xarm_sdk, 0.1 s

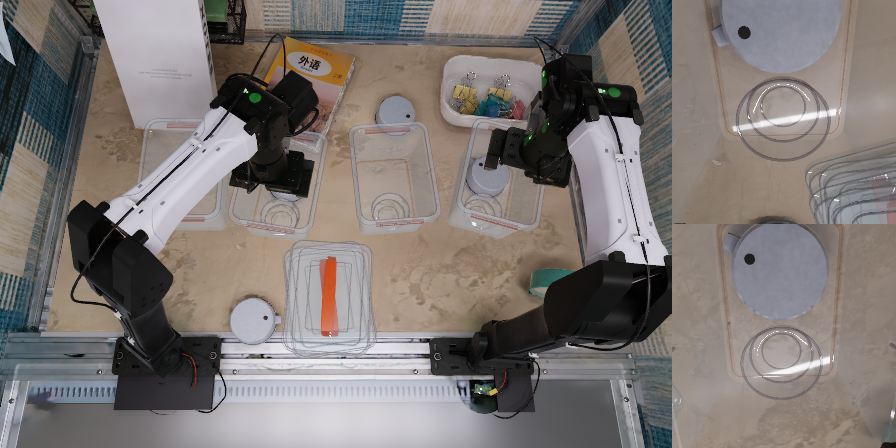R 321 -334 183, 9 -1 -100, -27 -96 -1, 85. L 291 93 161, -3 -2 -100, -16 -99 2, 86. Camera 1 3 877, 30 -2 -96, 0 -100 3
right.set_servo_cartesian([321.2, -334.4, 182.8, -179.2, -5.4, -15.8])
right.set_gripper_position(816)
left.set_servo_cartesian([290.5, 93.3, 161.2, 178.9, 1.6, -9.1])
left.set_gripper_position(825)

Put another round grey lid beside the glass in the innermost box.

right.set_servo_cartesian([343.5, -312.8, 193.7, -179.9, -4.7, -13.3])
right.set_gripper_position(813)
left.set_servo_cartesian([264.1, 107.6, 181.9, 179.6, -0.4, -14.8])
left.set_gripper_position(818)
